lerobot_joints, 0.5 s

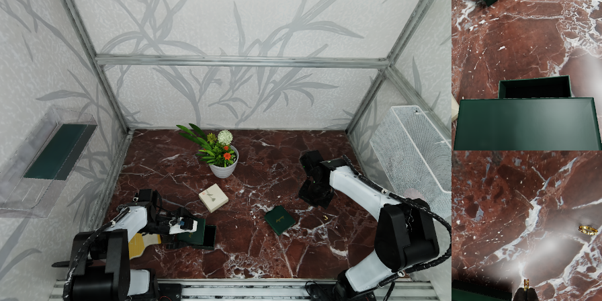R joints 15 94 66 -59 7 51, 290 -252 88, 7 -11 -99, -60 -80 4, 3. L joints 5 79 31 -42 53 103, 189 184 72, 7 -80 -59, -98 6 -19, 84. Camera -114 75 885, 63 -1 -77, 0 -100 1
{"right_j1.pos": 14.5, "right_j2.pos": 93.5, "right_j3.pos": 65.6, "right_j4.pos": -58.6, "right_j5.pos": 7.5, "right_j6.pos": 51.3, "right_grip.pos": 3, "left_j1.pos": 5.2, "left_j2.pos": 78.6, "left_j3.pos": 31.1, "left_j4.pos": -42.0, "left_j5.pos": 53.2, "left_j6.pos": 103.4, "left_grip.pos": 88}

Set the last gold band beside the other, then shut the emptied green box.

{"right_j1.pos": 0.1, "right_j2.pos": 96.1, "right_j3.pos": 59.3, "right_j4.pos": -45.7, "right_j5.pos": 5.9, "right_j6.pos": 42.8, "right_grip.pos": 0, "left_j1.pos": 5.0, "left_j2.pos": 78.4, "left_j3.pos": 30.1, "left_j4.pos": -42.3, "left_j5.pos": 55.2, "left_j6.pos": 103.8, "left_grip.pos": 87}
